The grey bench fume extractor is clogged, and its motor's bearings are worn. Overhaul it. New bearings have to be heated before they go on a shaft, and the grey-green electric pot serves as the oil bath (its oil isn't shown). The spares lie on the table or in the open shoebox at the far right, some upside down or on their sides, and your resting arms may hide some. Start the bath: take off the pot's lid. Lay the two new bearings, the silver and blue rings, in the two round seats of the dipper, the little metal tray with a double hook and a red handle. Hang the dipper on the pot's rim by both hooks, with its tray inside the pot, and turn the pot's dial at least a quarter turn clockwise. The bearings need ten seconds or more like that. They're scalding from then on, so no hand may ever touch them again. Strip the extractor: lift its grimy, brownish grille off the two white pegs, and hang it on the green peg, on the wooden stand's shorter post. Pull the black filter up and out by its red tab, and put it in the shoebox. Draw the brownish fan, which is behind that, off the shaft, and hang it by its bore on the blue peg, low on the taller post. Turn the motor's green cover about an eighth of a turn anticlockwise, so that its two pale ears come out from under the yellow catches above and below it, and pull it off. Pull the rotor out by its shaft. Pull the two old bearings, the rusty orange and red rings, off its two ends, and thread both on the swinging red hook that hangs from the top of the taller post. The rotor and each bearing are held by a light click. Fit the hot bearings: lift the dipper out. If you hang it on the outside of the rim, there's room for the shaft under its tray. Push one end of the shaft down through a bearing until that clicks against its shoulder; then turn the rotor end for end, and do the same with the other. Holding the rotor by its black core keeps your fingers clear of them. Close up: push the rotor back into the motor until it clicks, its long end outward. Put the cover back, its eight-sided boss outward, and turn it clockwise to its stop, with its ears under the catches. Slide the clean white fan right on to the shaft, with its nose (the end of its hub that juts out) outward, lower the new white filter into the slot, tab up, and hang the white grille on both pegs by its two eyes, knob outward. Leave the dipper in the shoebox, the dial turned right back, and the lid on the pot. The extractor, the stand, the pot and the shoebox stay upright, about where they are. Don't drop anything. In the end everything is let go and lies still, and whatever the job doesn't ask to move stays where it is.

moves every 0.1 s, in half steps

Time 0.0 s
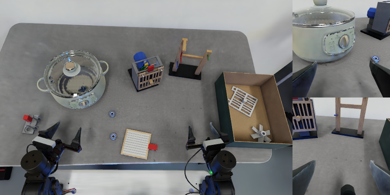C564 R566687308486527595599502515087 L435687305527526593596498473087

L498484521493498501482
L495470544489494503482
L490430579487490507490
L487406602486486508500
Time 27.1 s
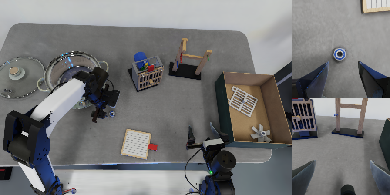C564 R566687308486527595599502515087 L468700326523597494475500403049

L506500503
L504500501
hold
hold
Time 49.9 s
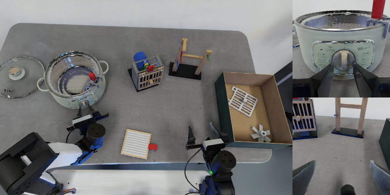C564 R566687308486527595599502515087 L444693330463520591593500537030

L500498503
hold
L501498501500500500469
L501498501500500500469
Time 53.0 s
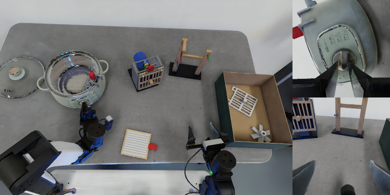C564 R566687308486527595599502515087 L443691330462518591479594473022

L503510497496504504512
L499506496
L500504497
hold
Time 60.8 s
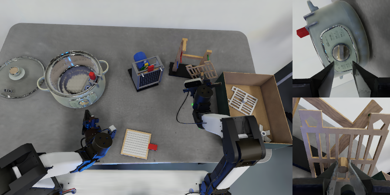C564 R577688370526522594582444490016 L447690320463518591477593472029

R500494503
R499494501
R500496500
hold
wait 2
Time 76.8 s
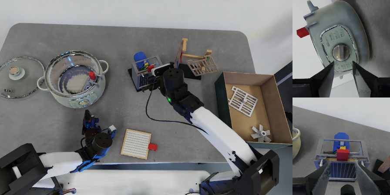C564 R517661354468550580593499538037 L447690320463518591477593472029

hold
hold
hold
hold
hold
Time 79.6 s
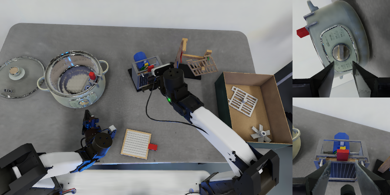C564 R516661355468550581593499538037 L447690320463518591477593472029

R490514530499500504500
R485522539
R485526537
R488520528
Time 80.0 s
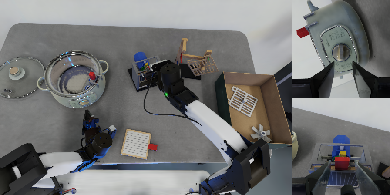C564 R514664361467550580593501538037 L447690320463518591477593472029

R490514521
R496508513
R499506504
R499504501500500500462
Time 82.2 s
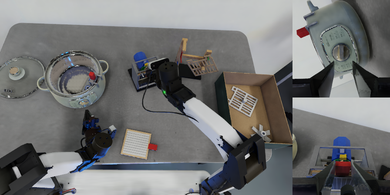C564 R513665363467549580593501538024 L447690320463518591477593472029

R500476497
R500450497
R500424500
R497402500
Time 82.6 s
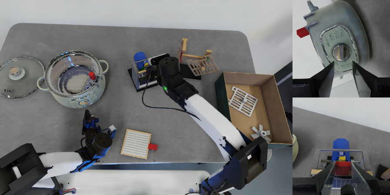C564 R514659363468553579593500538024 L447690320463518591477593472029

R497392500507500504490
R499390499507500504490
R499392499506500503490
R501394499
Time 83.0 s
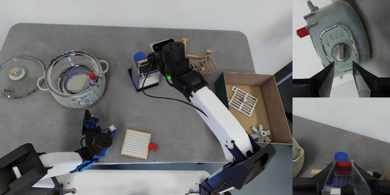C564 R513641363467551579592501538024 L447690320463518591477593472029

R504402499
R548430478497506494490
R591456459492512486490
R620484445488516481490
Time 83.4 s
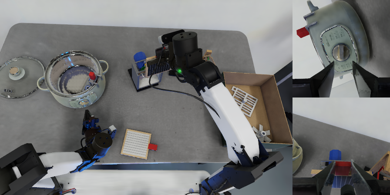C564 R523632358473558577594498534024 L447690320463518591477593472029

R625488446489518483490
R625500446489516486490
R623508445487514487490
R618508444487512490490
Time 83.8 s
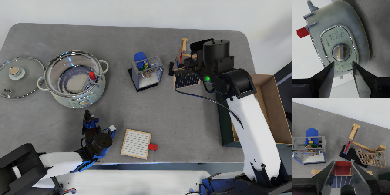C564 R548634348489568572597492523024 L447690320463518591477593472029

R617506445489512494490
R614510445489512497490
R613512447489510497490
R611512445490510498490
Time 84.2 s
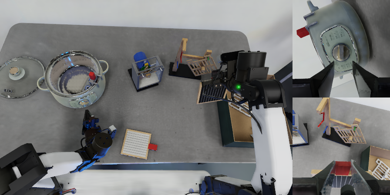C564 R572639337497576564599492514024 L447690320463518591477593472029

R611514445492510500490
R610514447494508503490
R610514449494508503490
R608514451496508504490
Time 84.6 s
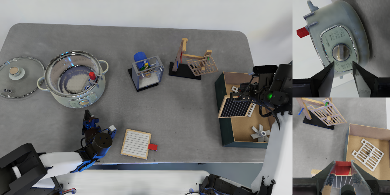C564 R595644326502582558600495504024 L447690320463518591477593472029

R608516451497508506490
R601520455500506506490
R594522459500506506490
R557536481494502503490
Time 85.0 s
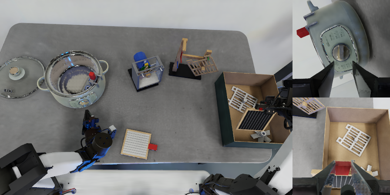C564 R615650317502585553600501494024 L447690320463518591477593472029

R523552503487496501490
R505560517482496498490
R508562520482498495490
R505548517486500494490
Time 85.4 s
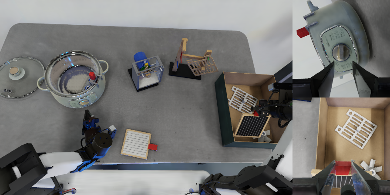C564 R616664318499592540600502497024 L447690320463518591477593472029

R505532514490500496490
R505510511
R506498509
R504490507504500496490
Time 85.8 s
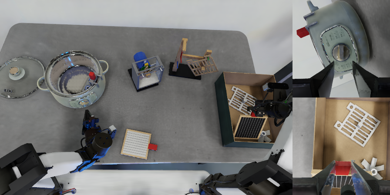C564 R616668319500593536600501497024 L447690320463518591477593472029

R504490507504500496490
R503490506
R503492503
R501494501
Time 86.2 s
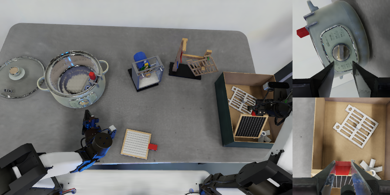C564 R617667319501593537600500497024 L447690320463518591477593472029

hold
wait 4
R500524506489500500490
R498546513477500500490
R498572518465500501490
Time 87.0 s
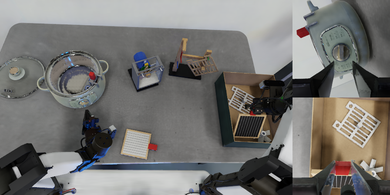C564 R617671322502596529600499498024 L447690320463518591477593472029

R498584518456500501490
R498586516455502502490
R498582513456502501490
R500572508459502501490
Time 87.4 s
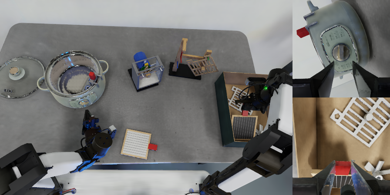C564 R617687327502600504600498499024 L447690320463518591477593472029

R500566506462502501490
R499550499472502502490
R497536494480502502490
R497524494484502501490
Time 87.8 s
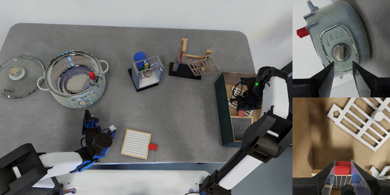C564 R617695329501600491600499498024 L447690320463518591477593472029

R497522494486500500490
R496516490490500501490
R497508489491500503490
R497506489493500501514
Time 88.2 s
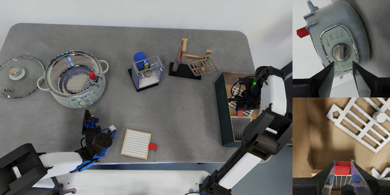C564 R617696329501599488600498498024 L447690320463518591477593472029

R496506490493500501514
R496506490494500503512
R496506490494500503500
R496506493
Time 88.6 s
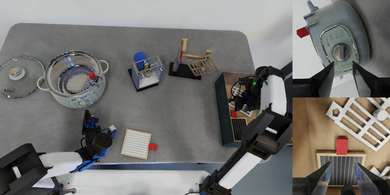C564 R617696328501599486600498498036 L447690320463518591477593472029

R499506496
R500504497
hold
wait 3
R499478496511500500500
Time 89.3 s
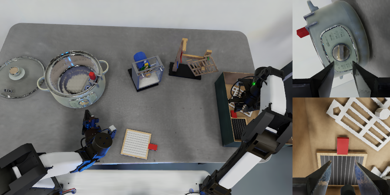C564 R616697327501599485600499498036 L447690320463518591477593472029

R499454493523500500500
R500426494538500499500
R502416493545500498500
R499416490548498498500
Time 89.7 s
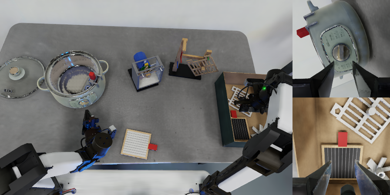C564 R616684324501600506600499496036 L447690320463518591477593472029

R497418489548498498500
R487426493550496499500
R479434498550494499500
R435466522551490504500
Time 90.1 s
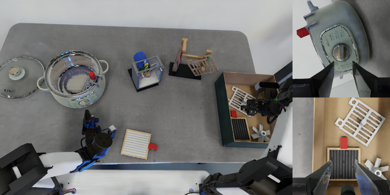C564 R613673321501594534600500497036 L447690320463518591477593472029

R396496542552486505500
R375508554554484509500
R379502559555486508500
R379500559556488509500
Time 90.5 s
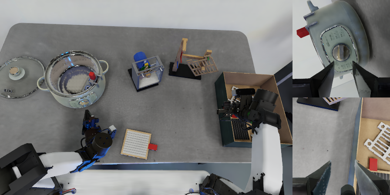C564 R589677327491581558600504509036 L447690320463518591477593472029

R376498559556488509500
R377494557558490511500
R380492557559492509500
R382490559559492509500
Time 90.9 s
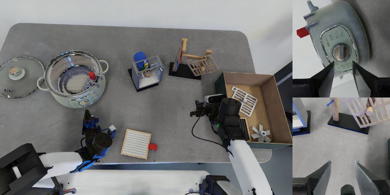C564 R564683334480560578598506520036 L447690320463518591477593472029

R380486557559492512500
R379482556561492514500
R379480553561492514500
R379476553562492515500
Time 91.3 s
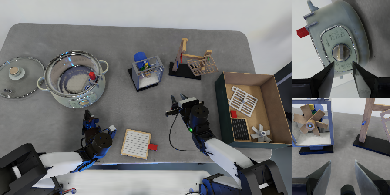C564 R540688343470534589595503531036 L447690320463518591477593472029

R379476550562492515500
R393472542556492515500
R409468535551494515500
R441468532537498512500
